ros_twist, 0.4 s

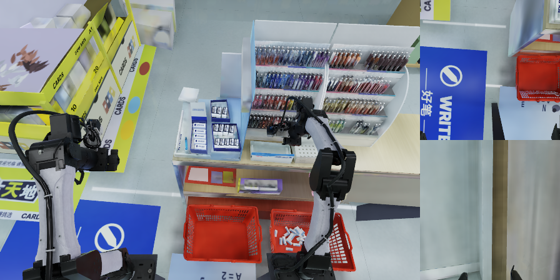R 504 -320 71, 27 19 -94, 96 -9 26, 29. L 277 350 297, 44 -1 -90, -2 -100 0, 92. Camera -94 16 955, 56 -1 -83, -1 -100 0

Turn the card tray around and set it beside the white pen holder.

right_twist: {linear: {x: 0.000, y: 0.003, z: -0.003}, angular: {x: 0.00, y: 0.00, z: 0.00}}
right_gripper: {position: 0.028}
left_twist: {linear: {x: 0.000, y: 0.000, z: 0.000}, angular: {x: 0.00, y: 0.00, z: 0.00}}
left_gripper: {position: 0.092}
